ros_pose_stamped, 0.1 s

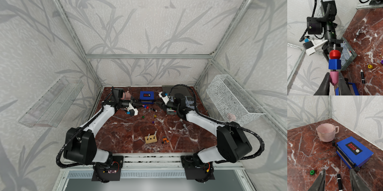R 387 -52 198, 56 77 -32, 81 -58 2, 37. L 309 67 256, 2 -98 -21, -46 18 -87, 13. Camera -45 55 798, 63 1 -77, 0 -100 -1
right_pose: {position: {x: 0.3872, y: -0.0520, z: 0.1978}, orientation: {x: -0.719, y: -0.377, z: -0.524, w: 0.257}}
right_gripper: {position: 0.0371}
left_pose: {position: {x: 0.3090, y: 0.0666, z: 0.2557}, orientation: {x: 0.189, y: -0.754, z: 0.613, w: 0.141}}
left_gripper: {position: 0.0132}

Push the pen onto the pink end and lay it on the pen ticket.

right_pose: {position: {x: 0.4029, y: -0.0425, z: 0.1118}, orientation: {x: -0.762, y: -0.461, z: -0.392, w: 0.232}}
right_gripper: {position: 0.0379}
left_pose: {position: {x: 0.3091, y: 0.0666, z: 0.2559}, orientation: {x: 0.189, y: -0.754, z: 0.613, w: 0.141}}
left_gripper: {position: 0.0000}
